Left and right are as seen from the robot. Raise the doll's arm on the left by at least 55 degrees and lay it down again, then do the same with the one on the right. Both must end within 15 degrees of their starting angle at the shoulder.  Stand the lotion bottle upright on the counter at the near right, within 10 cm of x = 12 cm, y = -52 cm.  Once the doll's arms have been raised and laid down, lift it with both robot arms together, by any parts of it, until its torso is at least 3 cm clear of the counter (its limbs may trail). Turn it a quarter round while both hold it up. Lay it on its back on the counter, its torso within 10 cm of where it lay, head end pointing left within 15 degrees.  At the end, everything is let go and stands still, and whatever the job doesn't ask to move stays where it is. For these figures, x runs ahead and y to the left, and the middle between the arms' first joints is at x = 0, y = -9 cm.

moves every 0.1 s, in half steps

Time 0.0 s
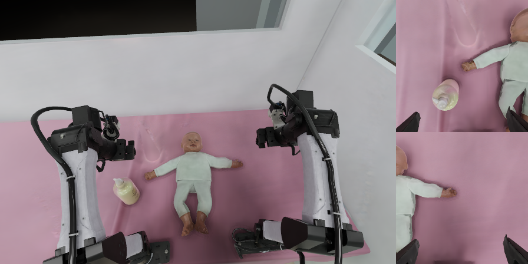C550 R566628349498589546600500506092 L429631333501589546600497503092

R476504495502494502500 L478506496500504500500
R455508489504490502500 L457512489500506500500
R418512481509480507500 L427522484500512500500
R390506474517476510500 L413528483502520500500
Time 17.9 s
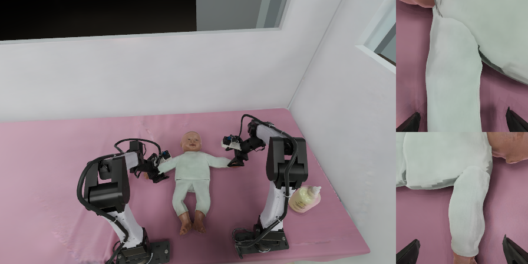C550 R533686365433574499505506600090 L452703357555579526541502409091

R497488512512488503500
R497486512510492503500
R497488510506494503500
R497488510506496503500
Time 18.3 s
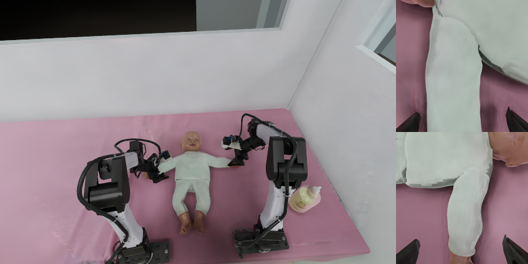C550 R533686366433574499502503600090 L452703357555579526541501409091

R495492508
R496496504
R498496502
hold
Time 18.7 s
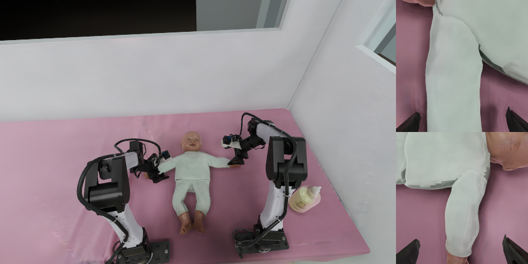C550 R533685367432573500501501600090 L452703357555580526541501409091

hold
hold
R486524500
R472546501
R460572494
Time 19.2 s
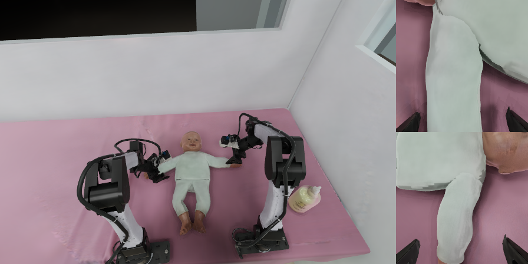C550 R530687369432573502499496600090 L452703357554580526541501409091

R460592480488506501500
R468588476484508500500
R477576475484508500500
R488548479486506498500
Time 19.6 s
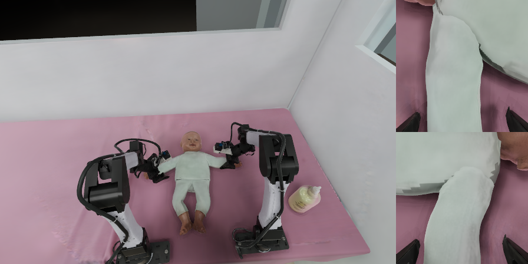C550 R524699369432573501499497600090 L452703357554580526541501409091

R496528479488506499500
R502516482492506499500
R502514482492504499500
R502512482492504499500
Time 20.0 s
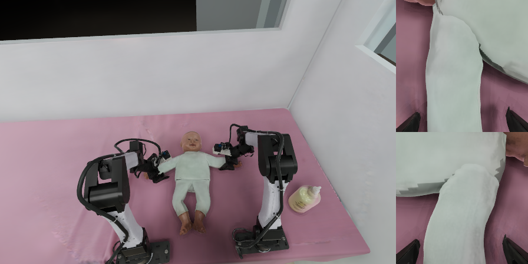C550 R524701368432573501500499600090 L452703357554580526541501409091

R502510484494504499500
R501510488494502499500
R503504494
R502500498500500500460
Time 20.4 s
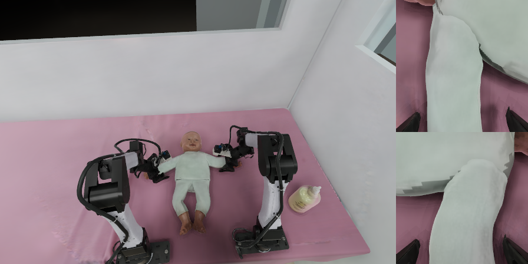C550 R524702366432573500501502600080 L452703357554580526541501409091

R502500498500500500460
R502500498500500500460
R500500496498500500460
R500500498500500500460
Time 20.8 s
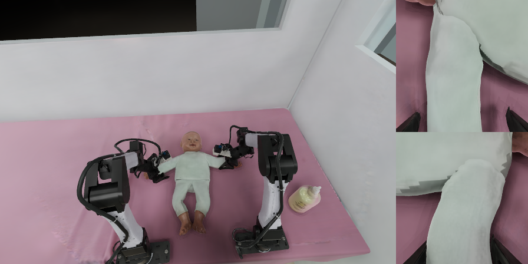C550 R524702367432573500501501600064 L452703357554580526541501409091

R502500500500500500460
R508500499500500484490
R516500500501500470490
R522492502503500452490
R526484503505500436490
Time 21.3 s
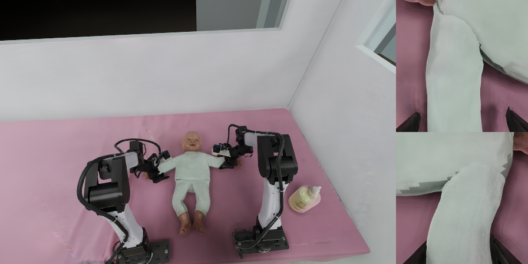C550 R524701367436577500501501600064 L452703357554580526541501409091

R528478503506500424490
R530474503507502416490
R528470503508502410490
R528464503508502408490
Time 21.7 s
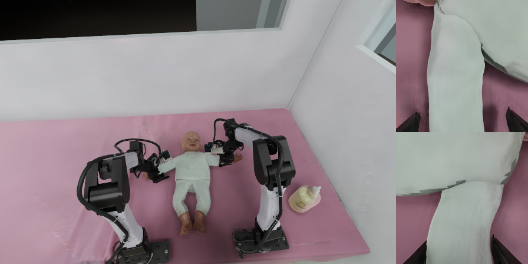C550 R524697367465594501500499600064 L452703357554580526541501409091

R524462503508502406490
R522460502510502409490
R515466506509502414490
R509472509509502418490
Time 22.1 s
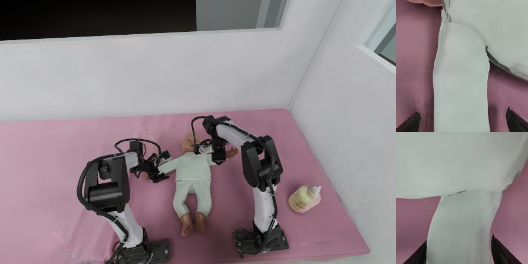C550 R522690366507600503498497600064 L452703357554580526541501409091

R505474511510502427490
R503478512509502435490
R497486512509500451490
R493492511508500463490
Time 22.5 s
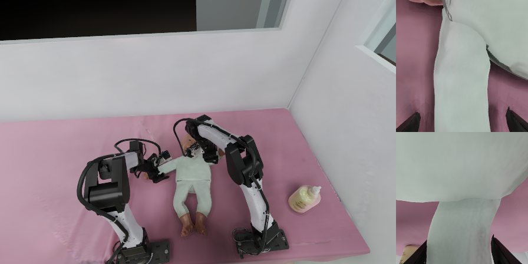C550 R519687365540592505497495600064 L452703357554580526541501409091

R497496512507500477490
R500498514505500487490
R505498513503500492490
R505498513503500494490
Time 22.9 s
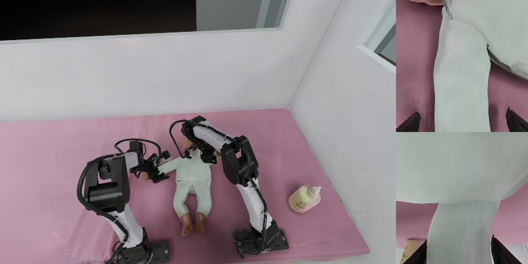C550 R519686365545589506497495600064 L452703357554580526541501409091

R503498512
R503498512
R503498512
R503498510
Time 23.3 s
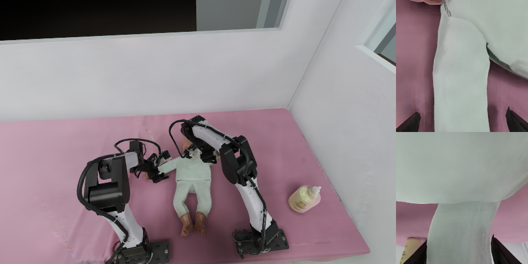C550 R519686366546589506497495600064 L452703357554580526541502409091

R503498508
R501498506
R502498504
R502498504
R502498504
R502498504
R502498502
R502498502
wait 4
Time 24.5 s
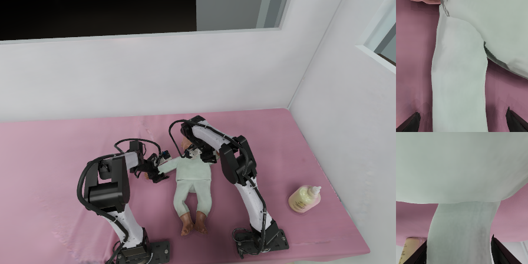C550 R519687366547588506497495600064 L452703357554580526541502409091

R498504500500500514490
R494510499499500528490
R498514496495500544490
R497514492492500555490
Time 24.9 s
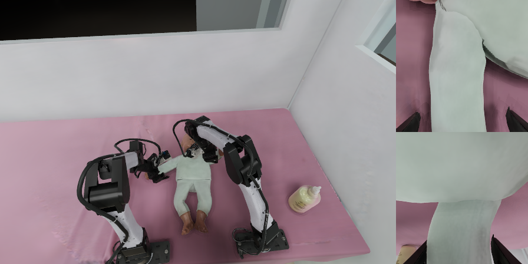C550 R520688367537592507496494600064 L452703357554580526541502409091

R495518489491500567490
R491520487490500573490
R490522485489500579490
R486522482489500583490
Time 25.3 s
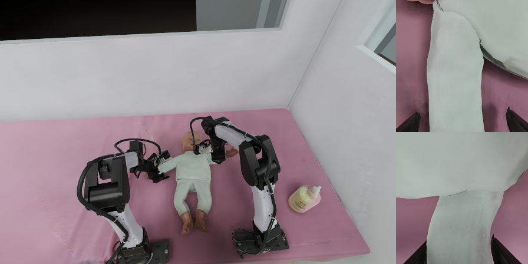C550 R523692368506600506498494600063 L452703357554580526541502409091

R482520482489500585490
R478518482489500585490
R476516479489500583490
R476514479489500581490
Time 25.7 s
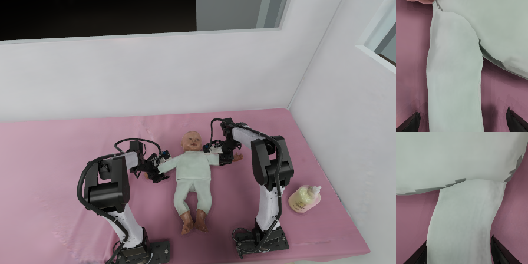C550 R525697368474596504500496600063 L452703357554580526541502409091

R476512479490500573490
R476510481491498567490
R480510484492498555490
R486512484491498545490
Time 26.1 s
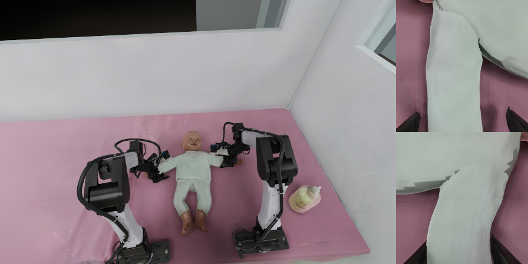C550 R525701368447585502501498600063 L452703357554580526541502409091

R486504482492498533490
R486498482493498523490
R486496482494500517490
R486494482494500517490
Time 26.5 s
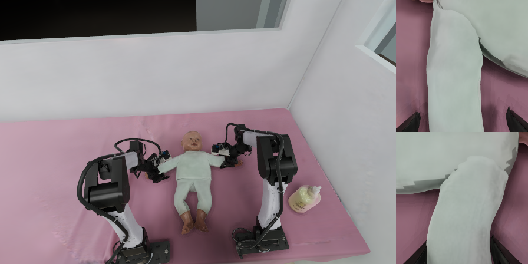C550 R525702368443582502501499600063 L452703357554580526541502409091

R486494482494500517529
R486494482494500515529
R484494482494500515524
R483492488497498512500
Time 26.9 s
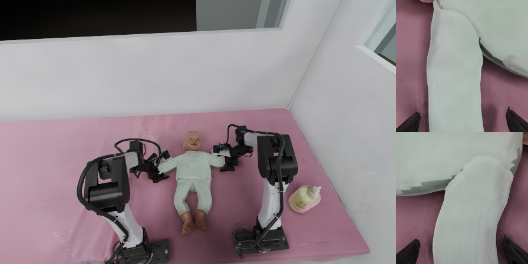C550 R525702367439579500502501600090 L452703357554580526541502409091

R488492495499498508500
R492494499
R496470500
R500446500
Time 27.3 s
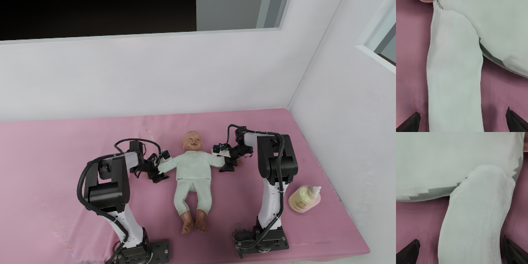C550 R524701365436577498502504600090 L452703357554580526541502409091

R500408504
R495372510510500499500
R485374504515516494500
R476396495513534489500
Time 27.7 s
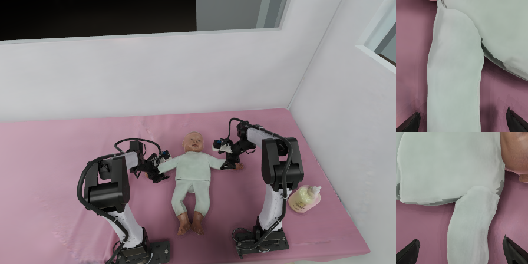C550 R523687363437577499505505600091 L452703357554580526541502409091

R470442461496554481500
R471480436480568476500
R475500429475578473500
R479500431475586471500
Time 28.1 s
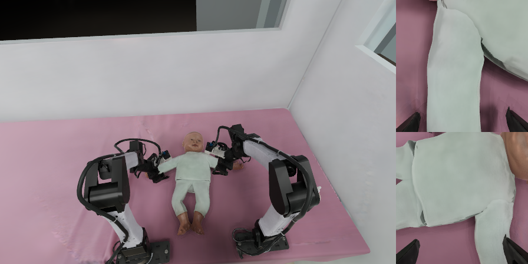C550 R516683352445583510530508595091 L452703357554580526541502409091

R483498436477590471500
R484498440481592472500
R486500444483594472500
R488500446485596472500
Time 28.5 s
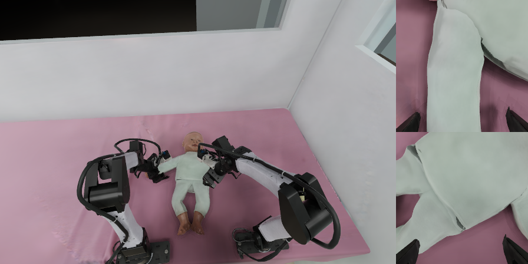C550 R510684340460591514558513580091 L452703357554580526541502409091

R490498447487598470500
R492498447491600471500
R489494453495600473500
R482486460501600476500
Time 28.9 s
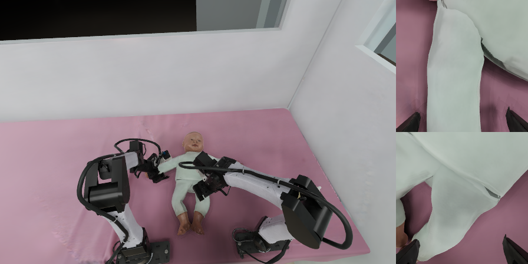C550 R507687323486598512588507547091 L452703357554580526541502409091

R477482475504590480500
R473482487508580485500
R481480506513558491500
R486480521516538498500
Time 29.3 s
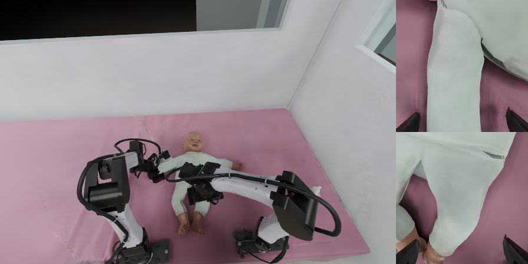C550 R505688316500599510599499517091 L452703357554580526541502409091

R491478527518522500500
R493480525516512500500
R491480525514506500500
R491480523514504500500
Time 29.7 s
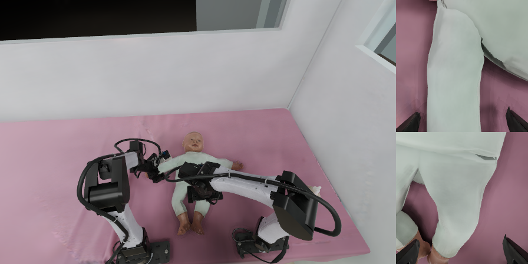C550 R505687317500599512599499511091 L452703357554580526541502409091

R494484519512502497500
R499492512508502497500
R501496508
R502500504
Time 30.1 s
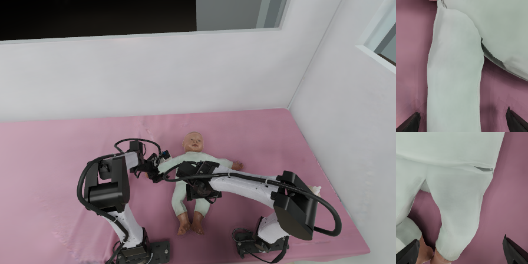C550 R504685320501598517600498509091 L452703357554580526541502409091

hold
hold
hold
hold
R498526500500504500500 L509502507498504502489
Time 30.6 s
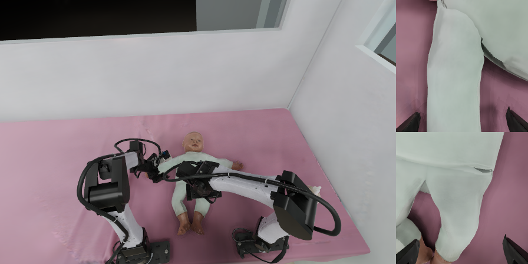C550 R504685320501598518600497509091 L452703357554580526541502409091

R498552500500506500500 L519506514496510504489
R502582498498508500500 L526510521495514506494
R517602492495508493500 L532512522495516508500
R521596490495506491500 L532512520497518508500
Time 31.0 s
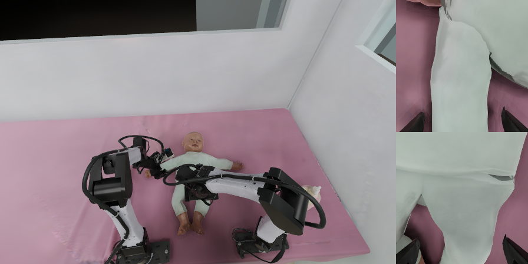C550 R501694322499598519600500506091 L454703360555581521538499408081

R521584490495504493500 L530512521497518510500
R521554490496502496500 L519510514499512508500
R521532490497502494500 L511508507499508506500
R519518492 L506506499500506504500
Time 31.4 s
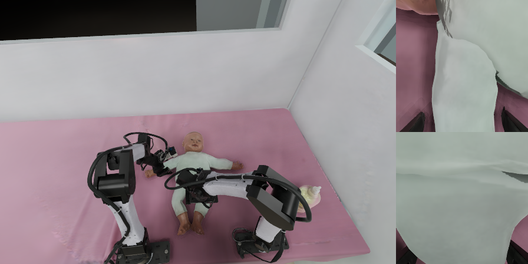C550 R502702321501598518600498505091 L457704363554583517533498406081

R517516494 L506506501502506504500
R517514494 L506506499502506504500
R517514494 L506506499
R515512494 L506506499
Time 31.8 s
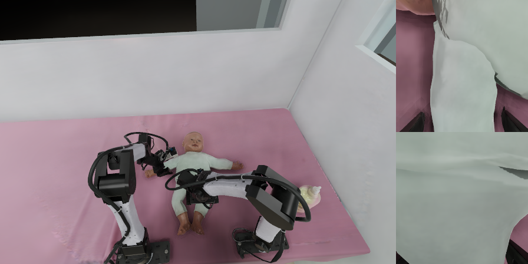C550 R503703321501598518600498505091 L457704363553583516532499405081

R510508497 L504504498
R506504499500502500460 L502500500500500500460
R502502500500500500460 L500500500500500500460
R502500500500500500460 L500498500500500500460
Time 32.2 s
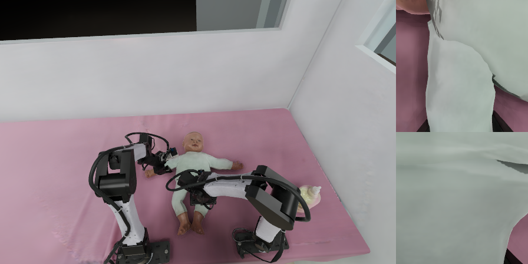C550 R504704320502598517600497505065 L458705363553583515531498405055

R502500500500500500460 L500500502500500500460
R502500498500500500460 L500500502500500500460
R502500498500500500460 L500498502500500500460
R502484498 L500484502
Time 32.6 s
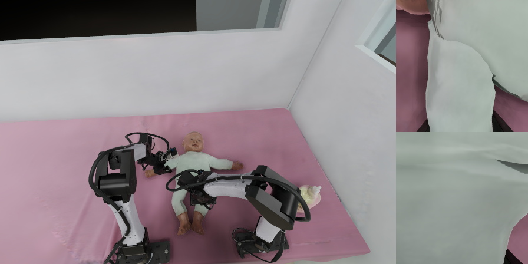C550 R504704320502598517600497504065 L458705363553584515531498405055

R502468498 L500468502
R498442502 L500442504
R498416502 L500420504
R495404508 L499400508510500499490
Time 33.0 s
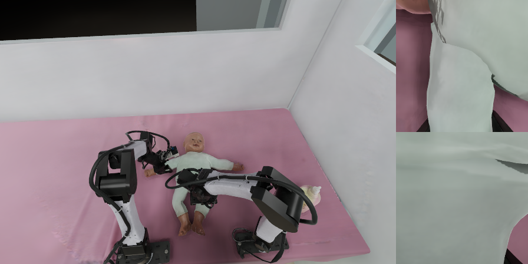C550 R505700319504599514600496504065 L459702361552585510531492405055

R490396515508500505490 L498382516516502500490
R486402521511500507490 L495376528524502499490
R485406527517502508490 L498374536530504497490
R487428527517502508490 L500394534533504495490
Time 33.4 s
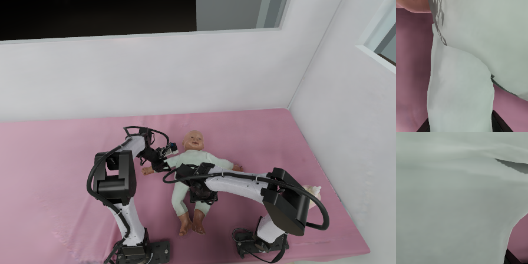C550 R505690317504599511600495505065 L458694359551586505532486406055

R489444525517502508490 L503412532531504495490
R491454525515502508490 L503424528529504495490
R491454523515502508490 L503428528529504493490
R491454523515500508490 L503428528527504493490
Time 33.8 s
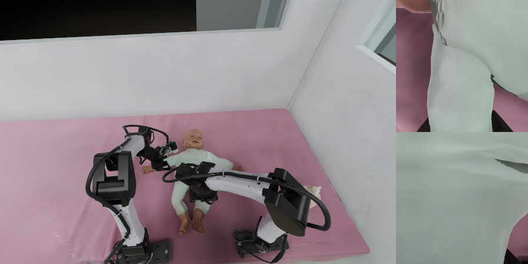C550 R504689317504599511600495505065 L458693359551586505532487406055

R491454523515500508490 L503428526527504495490
R490460521513500507490 L501434526527504495490
R490470517511500507490 L500450520521502496490
R491482511508500505490 L499476510512502497490
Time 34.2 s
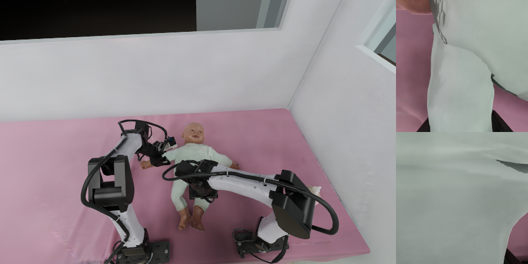C550 R504684320502599516600497504065 L458684363552584514531497405055

R493492505 L500496504
R494496503 L500506500
R496496502 L500506498
R496498502 L500506498
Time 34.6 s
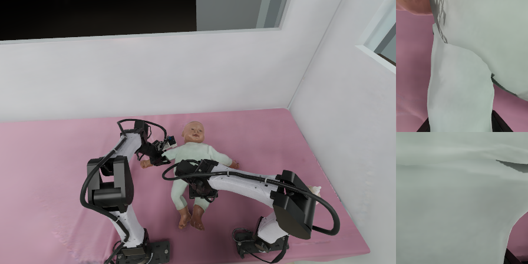C550 R504683320502598517600497503065 L459683363553583515531498405055

L498508498
L498508498
L498508498
L498508496
L498508496
L498508496
L498508496
L498508496
L498508496
L498506496
R506500503498490500490 L495506487498494500490
R513500505498484500490 L492506479498486500490
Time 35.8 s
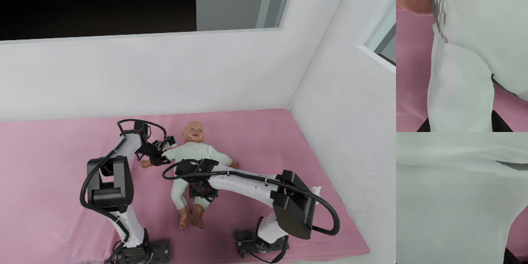C550 R504683321502599517600497504065 L458684363553583517532498405055

R521500506498472500490 L490504467498478502490
R527500507500466500490 L488498459498472502490
R533500508500460500490 L489494451496468500490
R537506510500456500490 L492498445494464499490
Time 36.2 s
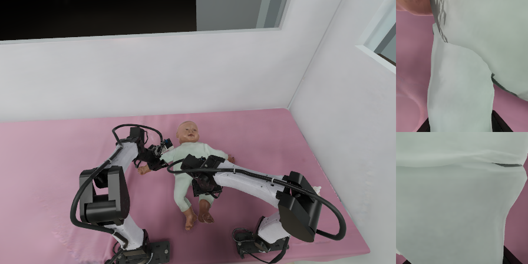C550 R507682323499599516598498518065 L455683358549583527547501412055

R538510516500450500490 L493502439492460499490
R540512518500446498490 L493504433492456499490
R541512527500442498490 L498506429492450499490
R543514531500440498490 L502506428492448499490
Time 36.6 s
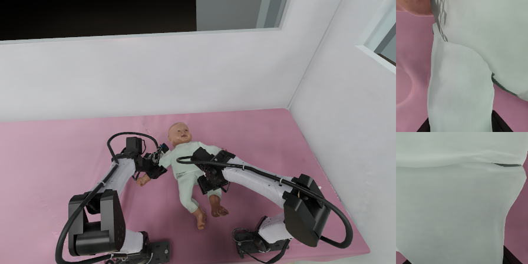C550 R512681328495599515591499542065 L453683348541582539568501426055

R544514539500436498490 L506508428490444499490
R546516543500436498490 L516510427490442499490
R545516551500432498490 L524512428490440499490
R538516558500430498490 L525510432490438499490
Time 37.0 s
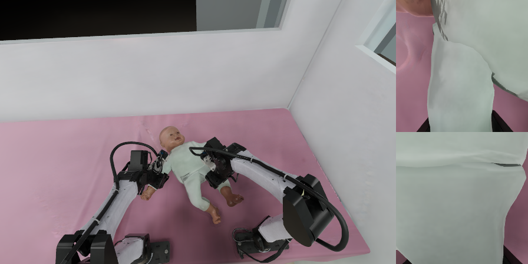C550 R519681334489599512574500567065 L456682337529582549586500449055

R529516569502428498490 L527512437492436499490
R520516575500426498490 L527510439492434499490
R514514574500426498490 L533510441494434499490
R506516575500426500490 L534510445494434499490
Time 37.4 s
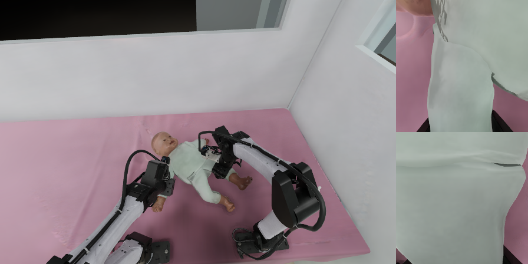C550 R523681345487599507550500587065 L463682328512583554598500479055

R498516574502428502490 L535510452496434500490
R490516571500430504490 L537506456498436500490
R484514571502432504490 L538502466498440502490
R480512570501436506490 L537496476501442506490
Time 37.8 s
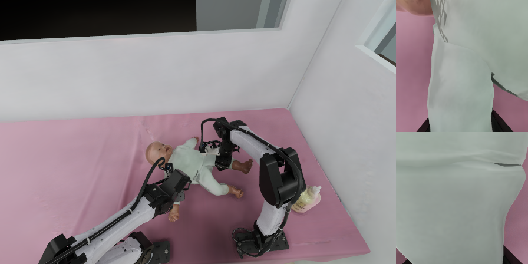C550 R524682355488599502521501598064 L472684320498585552599497510055

R475512566501440510490 L536492484503446506490
R471512559501444510490 L532490487505450509490
R470516551499448510490 L527492491507456511490
R469516543497452512490 L523492494509460513490
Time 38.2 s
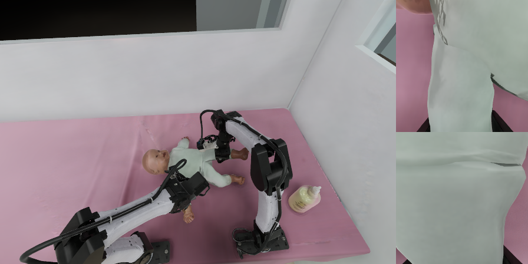C550 R522681364488599500496500600064 L480684317487587548594496534055

R470532535497458512490 L518504498509466513490
R471544529495462512490 L512516499508470515490
R476570516493472511490 L500540500508480517490
R479590506493482511490 L490558501510488519490
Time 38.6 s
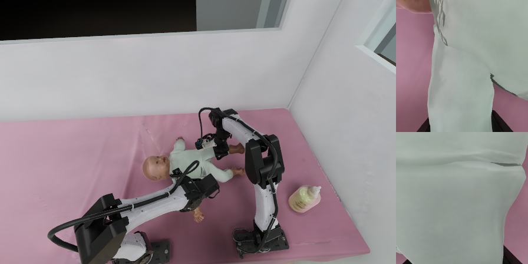C550 R520685370488599500481498598064 L486689317482587545588494548055

R482606496493488511490 L478574500508496521490
R488622483487494509490 L473580493505500525490
R491616475481496506490 L469568489503504526490
R493600473481498506490 L469554489503504526490
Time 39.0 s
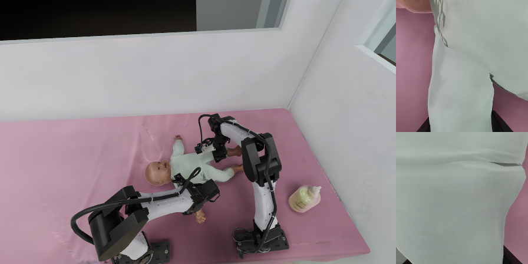C550 R519695372487599502478496597064 L486700317481587546586493550055

R493574475485498506490 L469530491503504525490
R493558475485496506490 L471520489504504523490
R495556471483498506490 L473516485502504520490
R495554471483498506490 L473514485500504520490
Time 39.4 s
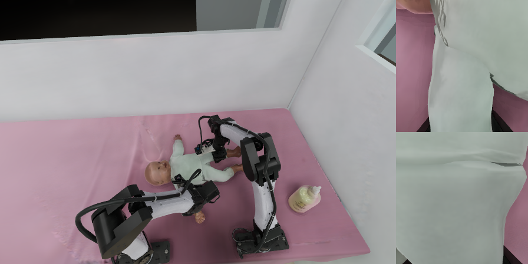C550 R518697372486599502478495598064 L486702318480586547586493550055

R495554471483496506527 L473514485500504520526
R495554471483496506527 L475514485500504520526
R497548472483498504522 L479512488500502516521
R500540460480504502500 L478510496501492510500
